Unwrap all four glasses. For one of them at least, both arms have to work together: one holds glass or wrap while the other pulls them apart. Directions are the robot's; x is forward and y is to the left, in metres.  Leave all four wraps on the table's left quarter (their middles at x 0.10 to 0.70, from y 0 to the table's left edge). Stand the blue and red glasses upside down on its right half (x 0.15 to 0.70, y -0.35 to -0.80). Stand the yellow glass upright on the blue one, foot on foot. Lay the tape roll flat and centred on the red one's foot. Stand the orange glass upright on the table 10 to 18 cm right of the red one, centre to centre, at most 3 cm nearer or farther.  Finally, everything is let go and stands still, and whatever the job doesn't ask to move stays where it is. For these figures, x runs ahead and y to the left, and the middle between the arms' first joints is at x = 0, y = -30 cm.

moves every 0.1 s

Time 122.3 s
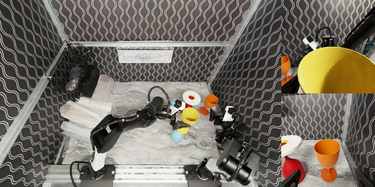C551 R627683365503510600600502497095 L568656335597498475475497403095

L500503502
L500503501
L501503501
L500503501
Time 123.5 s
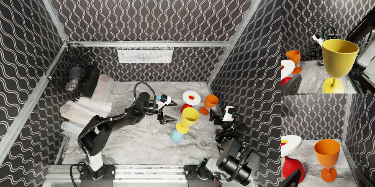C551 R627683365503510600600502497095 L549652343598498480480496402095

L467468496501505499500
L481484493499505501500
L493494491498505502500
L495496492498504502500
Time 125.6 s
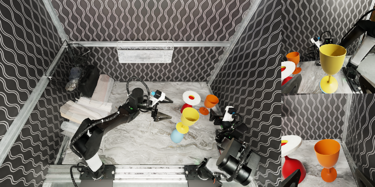C551 R627683365503510600600502497095 L543647342597498476476495403095

L499497500
L499497500
L499497500
L500497499
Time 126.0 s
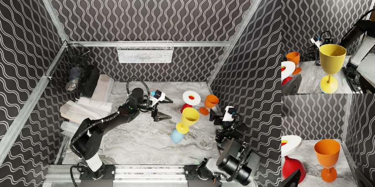C551 R627683365503510600600502497095 L543647342597498476476495403095

L500497499
L500497499
L500497500
L500497500
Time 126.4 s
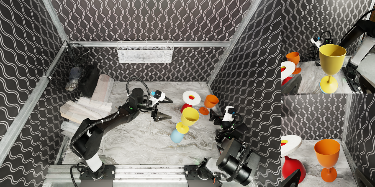C551 R627683365503510600600502497095 L542647342597498476476495403095

L500497500
L500498500
L500498500
L500498501
L500498501
L500498500
done
